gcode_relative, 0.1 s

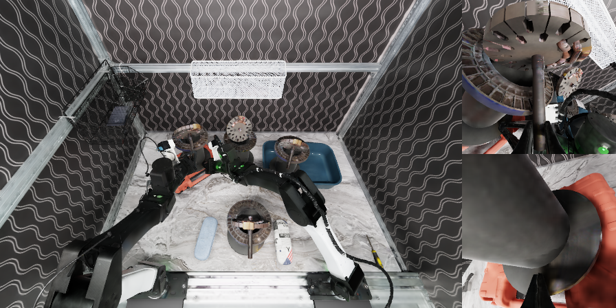R 459 183 88, 45 76 -47, 50 -65 -58, 1. L 405 208 227, 93 -32 -19, -12 -75 65, 14. Camera -55 57 800, 63 0 -78, 0 -100 0

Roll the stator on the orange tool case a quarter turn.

T1 G91 G1 X0.0 Y0.0 Z0.0 A0.0 B0.0 C0.0 S1.9
T2 G91 G1 X-0.3 Y-0.2 Z0.3 A4.6 B1.0 C2.6 S0.0
